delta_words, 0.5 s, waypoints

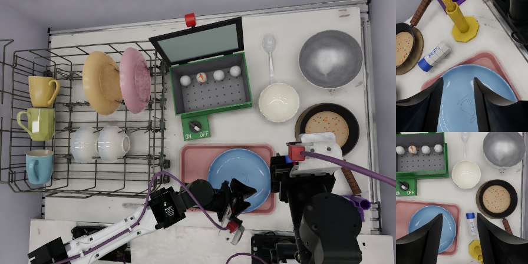R 79 517 -5, -8 58 81, 100 0 9, 46. L -2 744 -124, 89 39 -21, -36 36 -86, 40. Camera 876, -19 98 8, 98 19 0

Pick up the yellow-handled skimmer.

R right 0 ccw 1 L right 75 down 5 near 15 tipnear 17 ccw 16 tipright 16 open 1
